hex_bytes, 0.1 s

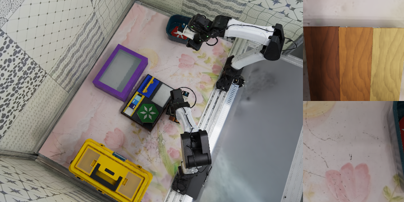R 199 1023 650, -37 91 19, 45 0 89, 5. L 145 1163 305, 9 98 17, 92 -1 -40, 70. Camera 1189, 0 95 31, 100 0 0

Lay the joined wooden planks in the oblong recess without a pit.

800800800800800800F518487BB72280080380AAAD
